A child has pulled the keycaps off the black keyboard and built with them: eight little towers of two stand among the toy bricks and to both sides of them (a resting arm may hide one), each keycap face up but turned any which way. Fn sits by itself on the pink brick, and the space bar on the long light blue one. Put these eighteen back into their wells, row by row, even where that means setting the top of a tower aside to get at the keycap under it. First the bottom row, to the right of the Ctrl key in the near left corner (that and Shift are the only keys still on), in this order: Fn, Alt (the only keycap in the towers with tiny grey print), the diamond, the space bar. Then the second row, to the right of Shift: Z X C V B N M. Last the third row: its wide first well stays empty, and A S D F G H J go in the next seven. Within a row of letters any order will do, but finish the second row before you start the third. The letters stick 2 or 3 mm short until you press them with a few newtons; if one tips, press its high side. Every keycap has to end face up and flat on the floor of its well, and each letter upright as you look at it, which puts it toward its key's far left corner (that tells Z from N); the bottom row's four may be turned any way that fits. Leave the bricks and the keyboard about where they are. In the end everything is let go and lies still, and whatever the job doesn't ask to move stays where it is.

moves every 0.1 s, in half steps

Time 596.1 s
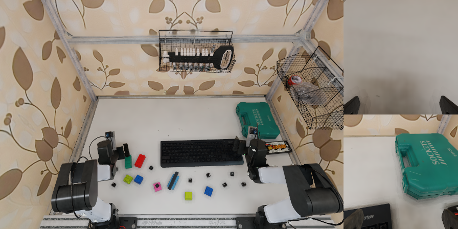C551 R595703376517538591599495484095 L429716373494558582599492513094

R492488494487500501500 L502482497487502501500
R484474488474498501500 L506464495476502503500
R462460478463498503500 L520436489466504503500
R444458468457498506500 L534420480460506504500
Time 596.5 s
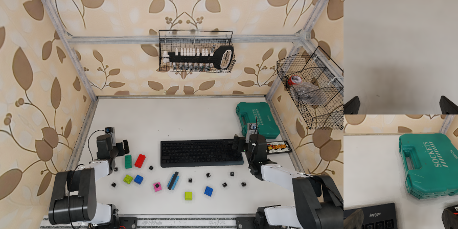C551 R591696376514545588599495487095 L431708374496564577599493512094

R457494460456500503500 L532458466460506504500
R463522445447504502500 L538486443450504504500
R462528436441506500500 L545498429443502504500
R465510448457504499500 L538488443456502503500
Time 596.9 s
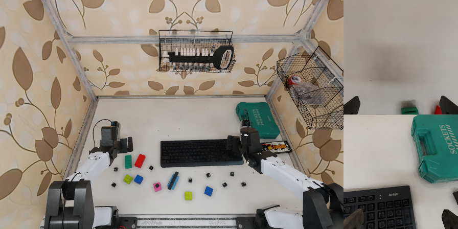C551 R583696372511562577599495490095 L437704370498577564600496508094

R460496452458504500500 L541472446462500502500
R462504443454506499500 L544474438456498503500
R468504452461506499500 L540478447464498502500
R462502451458504500500 L545478446462498502500
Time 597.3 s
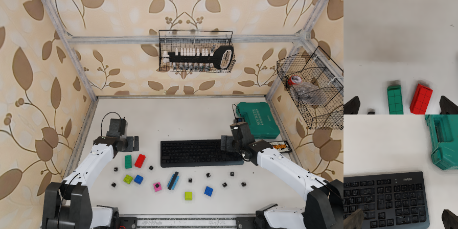C551 R573694366508577564600496493095 L446698364499587549600498504094

R460506442454504499500 L544492435455498505500
R465504453461502499500 L538494446460498504500
R458502448460502501500 L543490442460500504500
R454504440454502502500 L545490436456498503500
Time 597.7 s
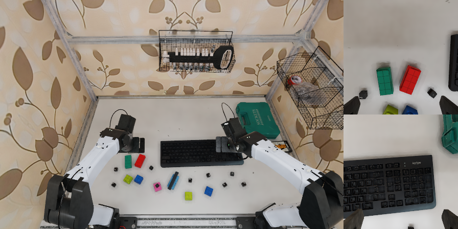C551 R566694361507587549600495494095 L454697358499595532600500502094

R459502451460500501500 L540490447463498503500
R454500448459500503500 L541492446462500502500
R459502444457500502500 L536496442460498501500
R459502447462500502500 L539494449463500501500
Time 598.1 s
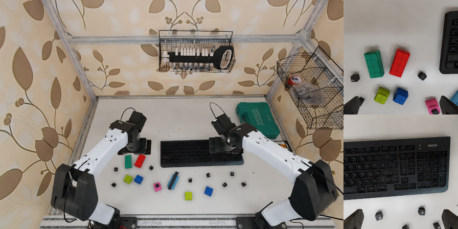C551 R558694356504595532600497496095 L461696352498599516600502500094

R463502449462498502500 L531496456467500498500
R472502450464500502500 L521496461471498499500
R473500459467500501500 L516496467476498500500
R477500464472498502500 L515496472478500499500
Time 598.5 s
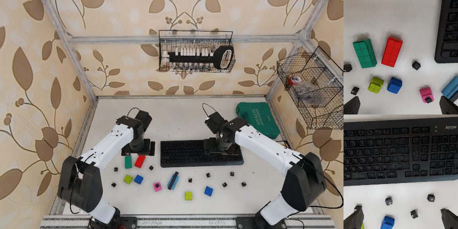C551 R552694352502598518600499497095 L465696349498600505600502500094

R483500466476498500500 L513494475481500499500
R485498470478498499500 L508494479486500500500
R485498472478498499500 L507492483491500499500
R485500472477498501500 L506492485493500500500
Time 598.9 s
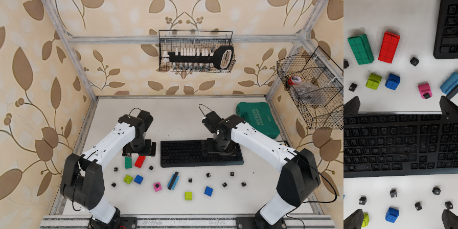C551 R550695350500600509600500498095 L466696348499600501600501499094

R485500472476498500500 L505492486
R489500475480498498500 L504492488
R495498479485498497500 L503492490
R499498480490498497500 L503494492
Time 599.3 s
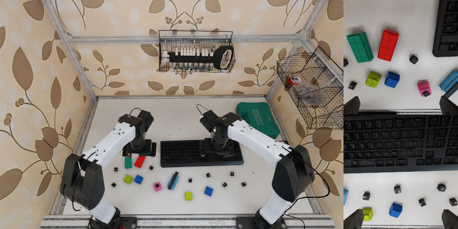C551 R547695349499600503600501498095 L466696347499600500600501499094

R503496482492498497500 L502496494
R502496487494498498500 L501500496
R502496487495498497500
R503496490
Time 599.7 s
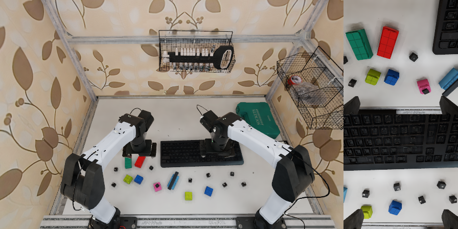C551 R548695347499600501600501498095 L466695346499600498600501499094

R500498493
hold
hold
hold
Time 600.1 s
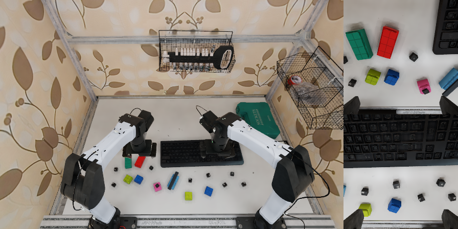C551 R548695346500600500600500499095 L466695346499600498600501499094

hold
L514498483500488500460
L527496465500476500460
L541502443502466501461
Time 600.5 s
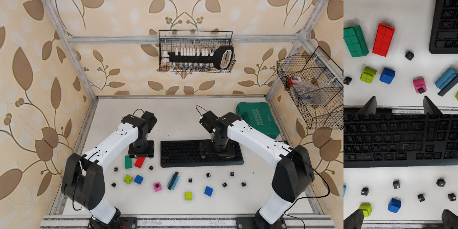C551 R548695346500600500600500499095 L470696344498600498600502503051

L542508427502458501481
L533510430503458500490
L532518437504454498500
L534530441504452498500
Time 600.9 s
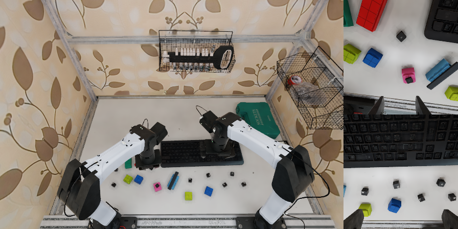C551 R548695346500600500600500499095 L477698332498600496598503519037

L533534447504454498500
L529538459505456496500
L521536473508458496500
L516534482508462496500
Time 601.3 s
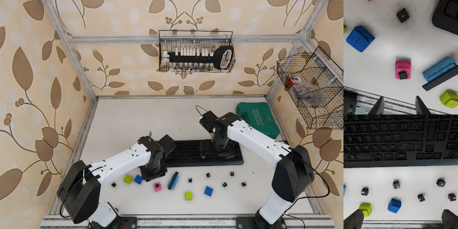C551 R548695346500600500600500499095 L482704324497600496593504536037

L512528486505468496500
L509522491505474496500
L505520493505478496500
L500522493504482498500
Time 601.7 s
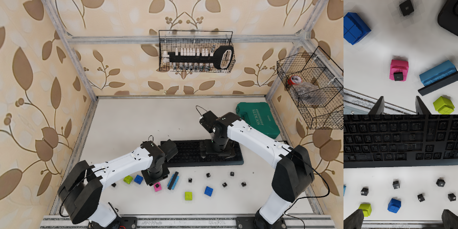C551 R548695346500600500600500499095 L484707323498600497589503546037

L498522496503484500500
L498522496503484500500
L496524495503484500500
L495524494502486501500
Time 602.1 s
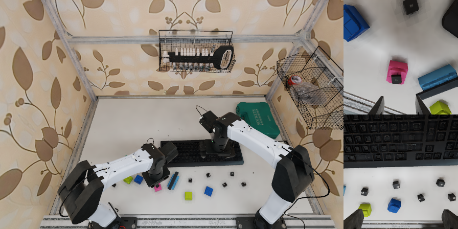C551 R548695346500600500600500499095 L484710322500600498585501553037

L493518495500490503500
L494512498
L492512497
L491510496
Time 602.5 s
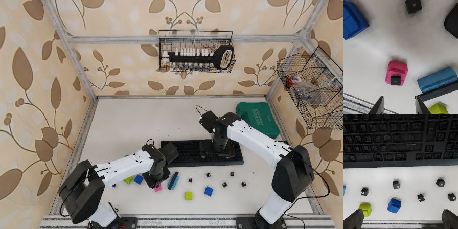C551 R548695346500600500600500499095 L485711322500600498583501556037

L491510496
L491508496
L492506497
L494502501
